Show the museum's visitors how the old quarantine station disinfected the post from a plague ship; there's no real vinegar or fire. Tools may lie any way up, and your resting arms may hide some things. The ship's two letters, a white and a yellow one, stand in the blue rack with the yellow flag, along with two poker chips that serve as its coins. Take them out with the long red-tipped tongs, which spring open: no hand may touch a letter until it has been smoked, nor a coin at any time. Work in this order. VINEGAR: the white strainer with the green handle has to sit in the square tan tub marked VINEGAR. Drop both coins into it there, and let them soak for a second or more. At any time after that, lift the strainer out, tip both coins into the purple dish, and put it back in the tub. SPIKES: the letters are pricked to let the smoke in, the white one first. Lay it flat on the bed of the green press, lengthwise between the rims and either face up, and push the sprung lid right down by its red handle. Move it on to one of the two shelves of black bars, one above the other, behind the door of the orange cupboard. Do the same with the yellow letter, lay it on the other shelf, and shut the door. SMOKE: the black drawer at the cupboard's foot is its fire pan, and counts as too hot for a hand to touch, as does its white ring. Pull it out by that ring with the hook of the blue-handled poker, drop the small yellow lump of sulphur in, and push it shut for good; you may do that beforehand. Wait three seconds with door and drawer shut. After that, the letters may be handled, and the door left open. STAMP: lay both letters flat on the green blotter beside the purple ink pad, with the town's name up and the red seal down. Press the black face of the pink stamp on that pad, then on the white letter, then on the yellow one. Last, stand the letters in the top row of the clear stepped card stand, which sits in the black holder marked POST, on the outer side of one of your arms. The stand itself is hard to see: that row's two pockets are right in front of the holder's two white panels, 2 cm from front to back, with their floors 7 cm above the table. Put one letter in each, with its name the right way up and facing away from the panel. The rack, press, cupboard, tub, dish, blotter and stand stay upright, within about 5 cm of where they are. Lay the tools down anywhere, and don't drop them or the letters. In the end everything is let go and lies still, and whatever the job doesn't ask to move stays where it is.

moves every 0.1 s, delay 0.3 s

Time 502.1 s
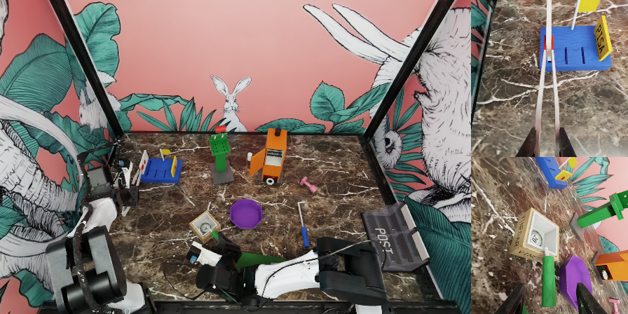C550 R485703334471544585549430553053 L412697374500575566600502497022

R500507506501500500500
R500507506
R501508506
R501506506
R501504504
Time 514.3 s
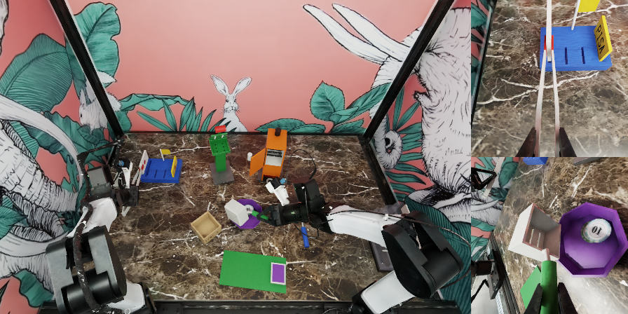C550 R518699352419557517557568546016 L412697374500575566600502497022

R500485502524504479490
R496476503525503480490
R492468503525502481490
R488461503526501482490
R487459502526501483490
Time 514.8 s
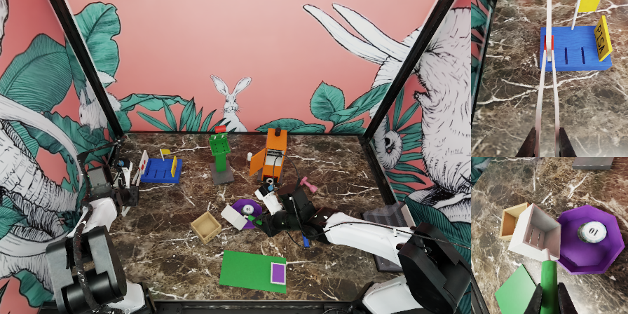C550 R514698348437571532571535561016 L412697374500575566600502497022

R488466501526501482490
R489473501526502482490
R488481502525502481490
R487487502525502481490
R487487502525502481490
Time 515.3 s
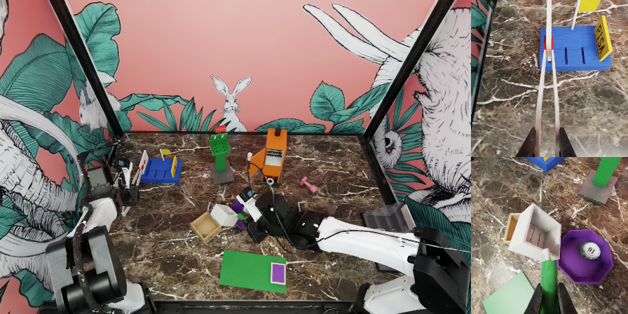C550 R505688345447571547570506571016 L412697374500575566600502497022

R487484502526502482490
R485480503527502483490
R485480503527502483490
R484483503528502484490
R482485503529502484490
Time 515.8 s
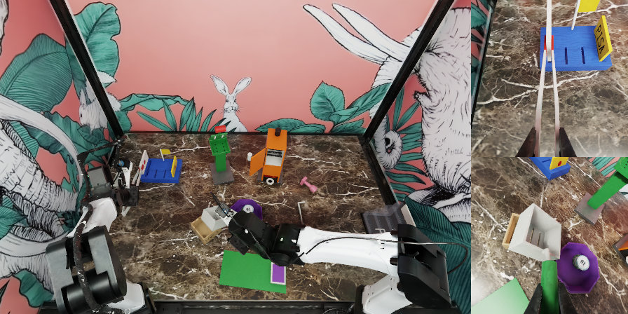C550 R496687341459567562563472572016 L412697374500575566600502497022

R482492502528502487490
R483494503525502490490
R489491504520503495490
R496491506515504498490
R500491507510505501490
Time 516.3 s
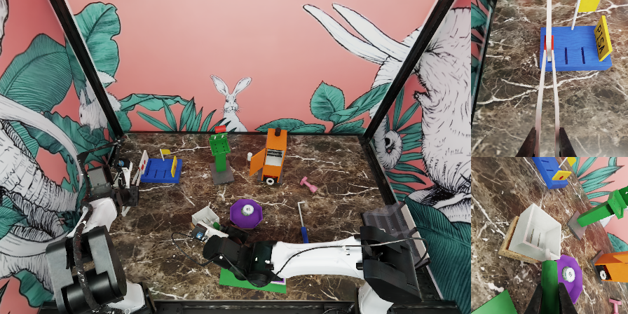C550 R487689338468556576548440564016 L412697374500575566600502497022

R503495506508505501490
R505500504506504500490
R507502504505504500490
R508503503504504499490
R509505503504504499490
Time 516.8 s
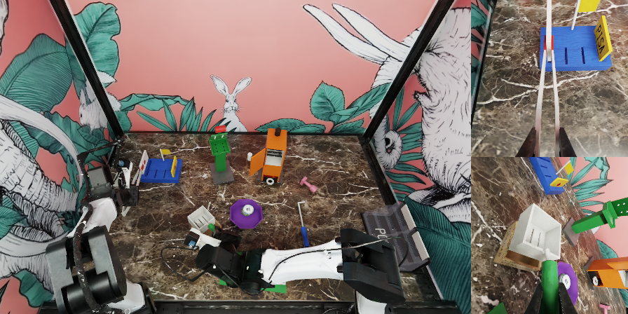C550 R483692338469549582545432558016 L412697374500575566600502497022

R510506503504504499490
R510505503504504499490
R509501503504504499490
R508498503504504499490
R508497503504504499490
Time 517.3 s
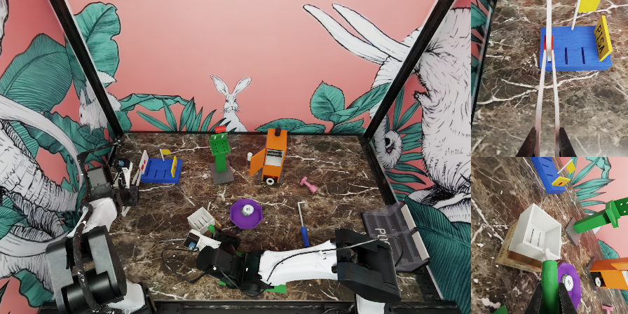C550 R484694338469549582545432558016 L412697374500575566600502497022

R508497503504504499490
R508497503504504499490
R508498503504504499490
R506498502503503499490
R503498501
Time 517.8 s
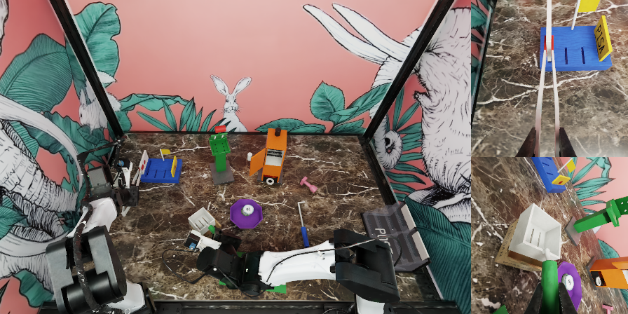C550 R484695338470548582546432557016 L412697374500575566600502497022

R501498500
hold
hold
hold
hold
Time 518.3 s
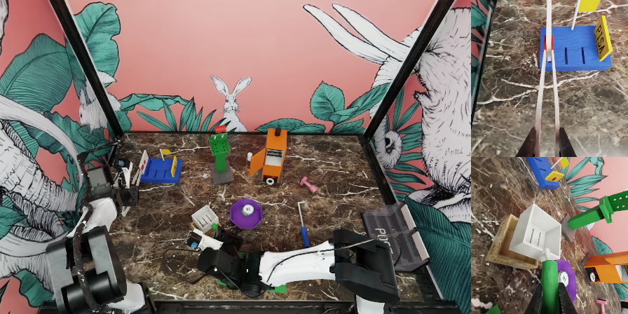C550 R486694339473546585547429553016 L412697374500575566600502497022

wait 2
R499503497499499501490
R498505496498498501490
R499506495498497501490
R499506496498497502490
R498504497498498502490
R496501497498498502490
R494502498498498503490
R494506498498498503490
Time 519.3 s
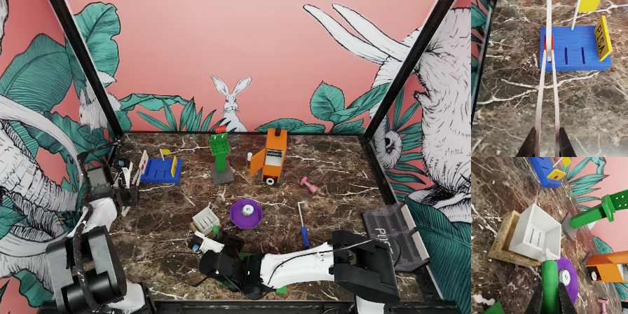C550 R487696338473546585546429553016 L412697374500575566600502497022

R494509498498498503490
R495514498498498502490
R495519498497498501490
R495520498497498501490
R495518498497498501490
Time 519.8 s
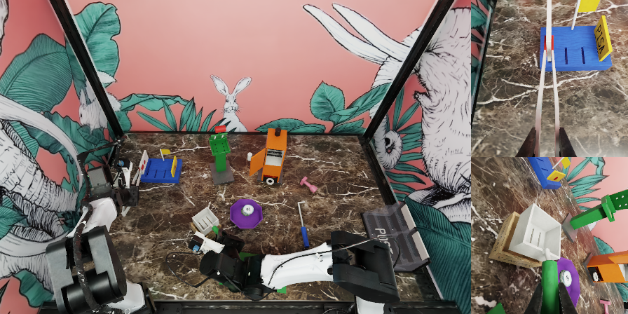C550 R486697338471545585547430553016 L412697374500575566600502497022

R497516498498498501490
R498515499
R498514499
R498514500498499500490
R498514500
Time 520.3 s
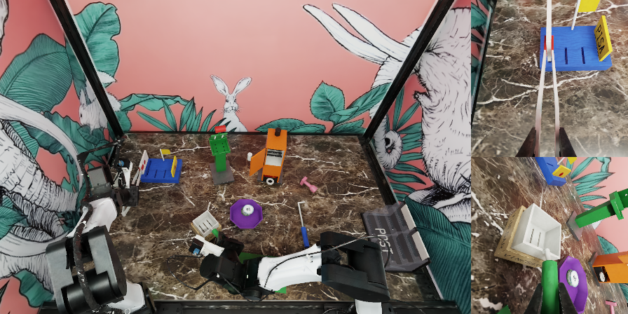C550 R486702338471545585547430553016 L412697374500575566600502497022

R498511500
R498508500
R499505500
R499505500
R499505500
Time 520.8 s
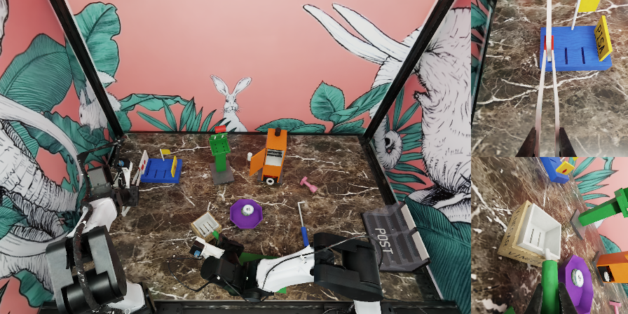C550 R486705338472545585547429553016 L412697374500575566600502497022

R498505500
R499505500
R499504500
R499503500
R499502500
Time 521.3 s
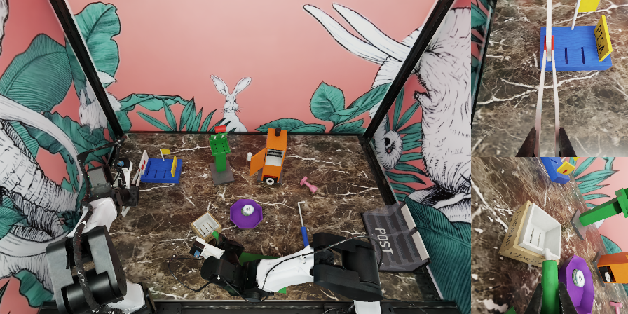C550 R486706338471546584547430554016 L412697374500575566600502497022

R499502499
hold
hold
hold
hold
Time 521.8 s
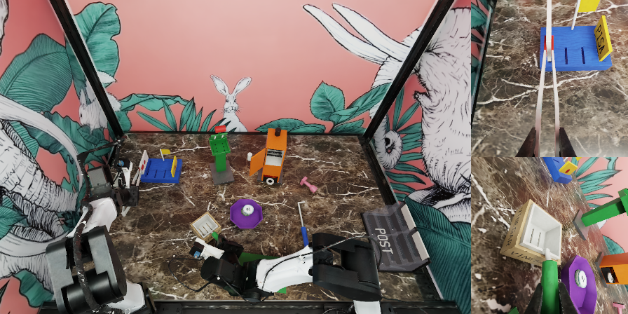C550 R486707338470546584546431555016 L412697374500575566600502497022

hold
R500500500500500500535 L513492498501499493490
R500500500500500500535 L526484495502499486490
R500500501500500500526 L529481495502499485490
R501500501 L537475493503499481490
L542475492502499478490
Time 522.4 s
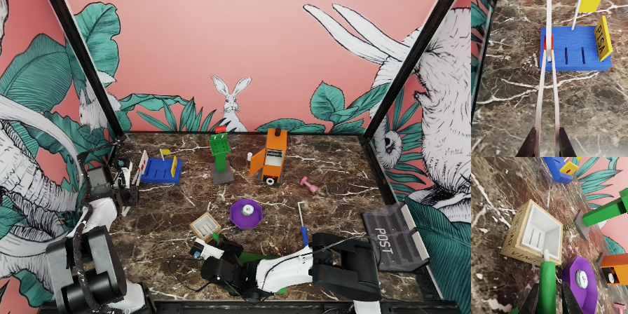C550 R486707338470547583546431556049 L412697373502575566600499499022

L537479493501499480490
L541480492501499478490
L544481491502498476490
L537485492501499480490
L540488490501499478490
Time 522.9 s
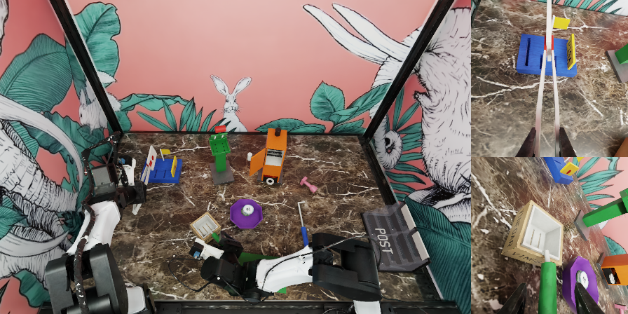C550 R486707338470547583546431556049 L423689372513571569598481501022

L542491490501498476490
L536494491501499480490
R501488492500502500500 L537488492503499479490
R501477485 L539484495504498477490
R499466477501503502500 L545484494505498475490
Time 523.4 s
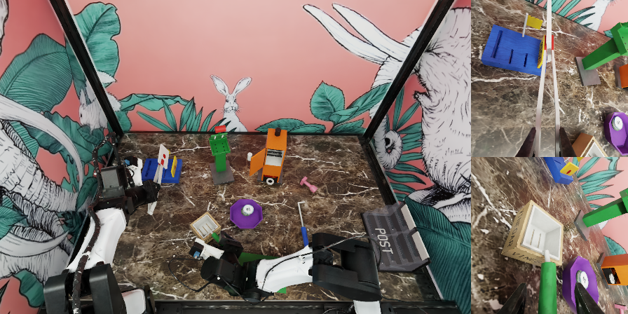C550 R486707338470547583546431556049 L437685369527565570591458504022

R492452471502502506500 L547483494505498474490
R490451476502502508500 L535484497505497478490
R505460487502503509500 L535481497505497477490
R521470495501505509500 L538480497506497475490
R534475507500506512491 L540480496506497476490
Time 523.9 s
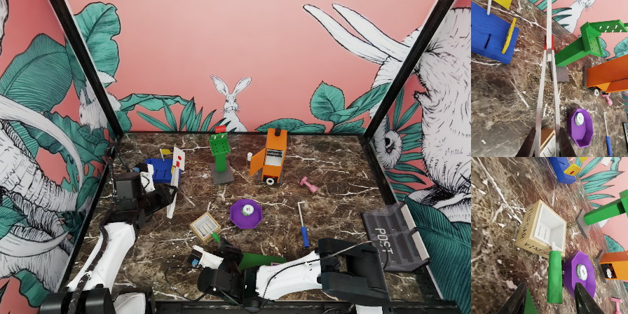C550 R485703330470548582545431557049 L452683366541556572577436505022

R539477514500506515491 L535480497506496477490
R538477521500506518495 L528478500506495479490
R524479518500505517500 L518480502506495484490
R519478517500503518493 L518481502506495485490
R520479516499502519493 L521482500506495484490
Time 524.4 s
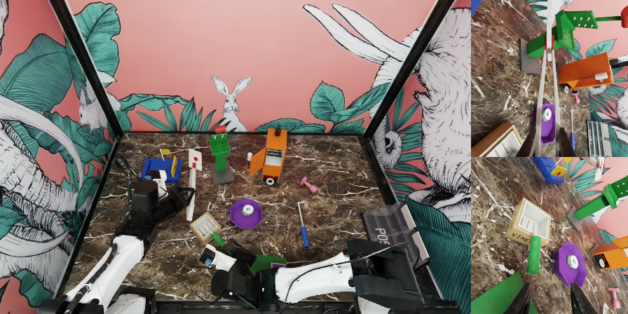C550 R496697329469546583554436555041 L467680363552542574558419506022

R528480519499502520500 L526483498506496482490
R520479516500502517500 L518485499506496485490
R518480515500501517493 L517485502506495485490
R520482515500501517493 L518487502506495484490
R528484518500502517500 L524489499505496483490
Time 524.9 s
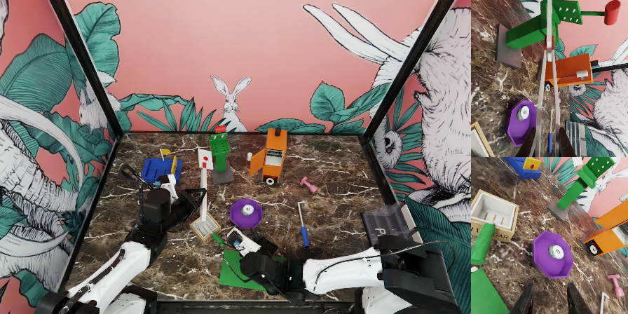C550 R512693339469541586570449550034 L478677362557530576541409505022

R521483516501502515500 L518489499505496485490
R519481515501501516493 L517486500506495484490
R521480516501500518493 L518486501507494482490
R528480519501501519500 L523490499507495480490
R518480514501500517500 L516488499507495483490
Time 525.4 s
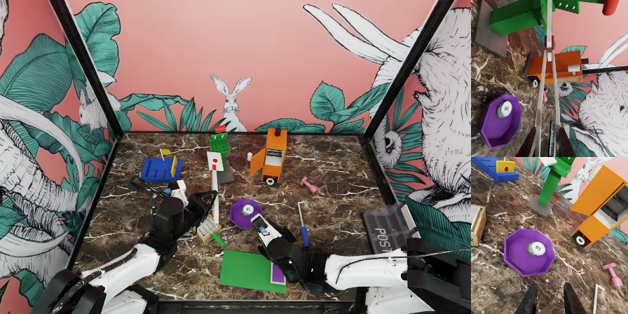C550 R523691345469538587579460546025 L486678361559521578527404506022

R515480513502498517494 L510484502507495484490
R518481515501498518494 L508481504508495484490
R526481518501500519500 L510488504506496485490
R517480513502499517500 L508492502505497488490
R509481509503496516493 L502486504506498491490
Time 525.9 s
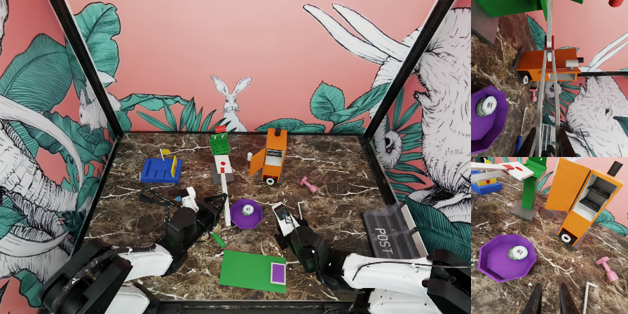C550 R535689352469535588587473541017 L493680360558513580514401506022

R507483508502496514493 L498481506507498493490
R508483509502497513500 L497482507506499494490
R506481508503497512500 L498486508505499496490
R503483505503496511500 L499487508504499497490
R502485504504496510500 L501486507504500497490
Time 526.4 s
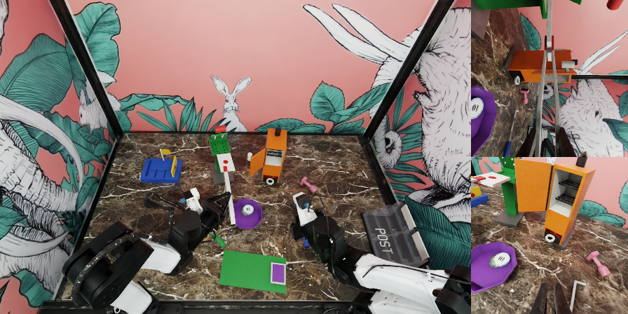C550 R546687358469532590592487537009 L496681362557507582505400504022

R501484503504497509500 L502485507505501497490
R500484504504497508500 L502487507504501497490
R501482504505498508500 L502488506504501497490
R502482505505498507500 L503487505504501497490
R500483503505498507500 L503486504504501497490
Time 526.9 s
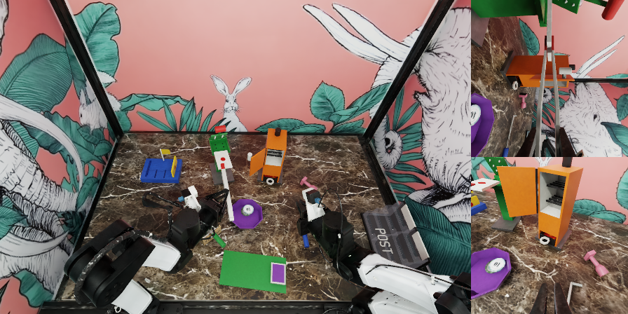C550 R551687361467530589593495536008 L494680364556506583504400504022

R497483502505497506500 L503486504504501497490
R495484501505497505500 L503487503504501497490
R496484501505498504500 L502488503504501498490
R496484501505498504500 L502488503504501498490
R496484501505498504500 L503488503504501498490
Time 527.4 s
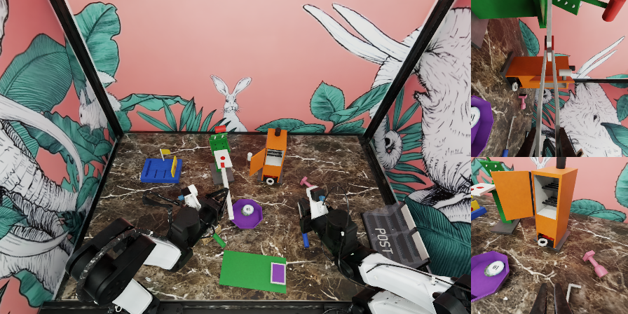C550 R553686362466530589593499536008 L494680365556505583504400504022

R497486501505498503500 L503489502504501498490
R498490501503499502500 L502492501503501498490
R499494501 L501496500
R499497500
hold
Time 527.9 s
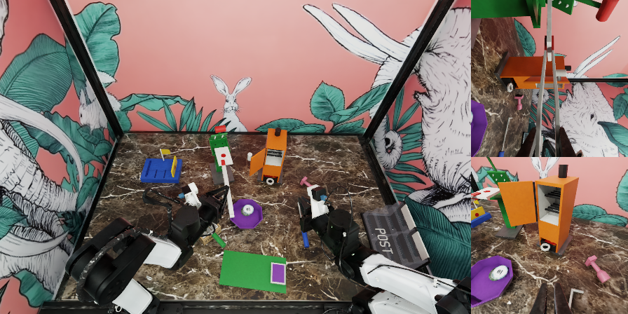C550 R552683362464526590593500538008 L495678366556502583503400501022

hold
hold
hold
L498502507500500499490
L497502515500501498490
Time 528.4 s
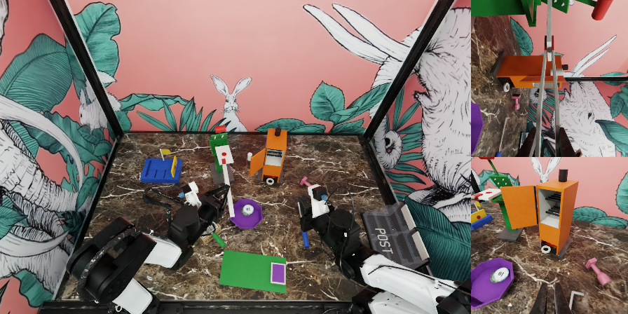C550 R552682362463524590593501538008 L495677366557501582502400500022

L495503522500501497490
L496500521500501497490
L499498513501502497490
L500499509501502497490
R501499501 L500502507500502497490
R501499501 L499504508
